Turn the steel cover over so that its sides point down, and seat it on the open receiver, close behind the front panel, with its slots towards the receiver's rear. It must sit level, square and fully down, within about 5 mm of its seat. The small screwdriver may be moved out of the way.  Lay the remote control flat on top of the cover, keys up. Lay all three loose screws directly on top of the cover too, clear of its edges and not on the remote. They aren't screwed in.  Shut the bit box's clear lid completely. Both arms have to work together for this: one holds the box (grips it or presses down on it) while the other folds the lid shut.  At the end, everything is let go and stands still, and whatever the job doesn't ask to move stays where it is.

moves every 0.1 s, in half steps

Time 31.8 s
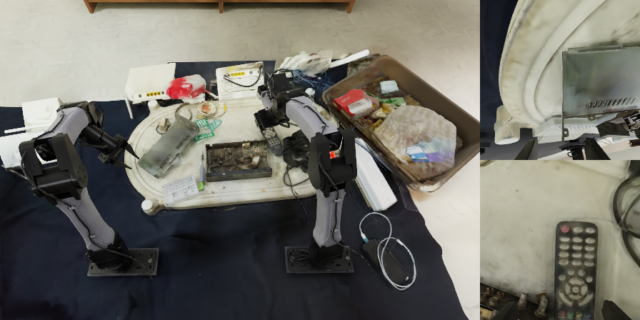C562 R522708401479592534590505543070 L407711360550586486555481582039

R527522508496508488500
R523520506497506490500
R518512504498504493500
R509504503
hold
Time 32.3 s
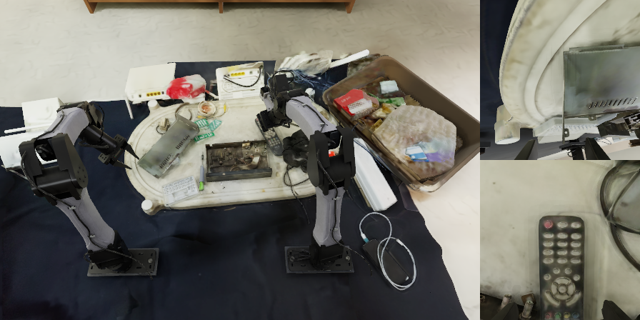C562 R526710402484593533592501540070 L407711359550586486555481582039

hold
hold
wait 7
R495524509
R492544516
R491548518
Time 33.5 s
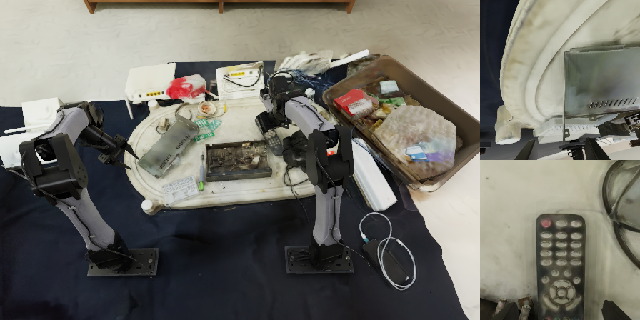C562 R526715402485594530592502540070 L407711359550586486555482582039

R490544522
R490532522508498503500
R490528522509498503500
R491530518508498503500
R494530511
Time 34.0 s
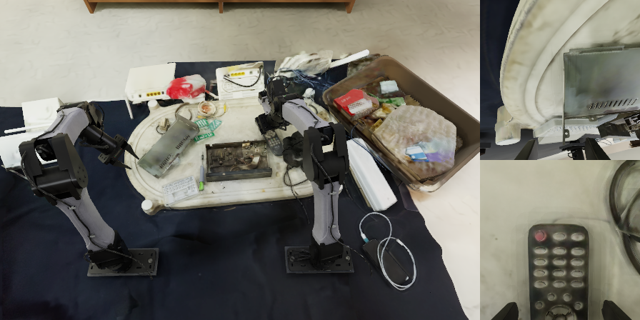C562 R525720405485594532592501540070 L407711360549586486555481581039

R494532504
R496532501
R496534499
R496536499
R497530497
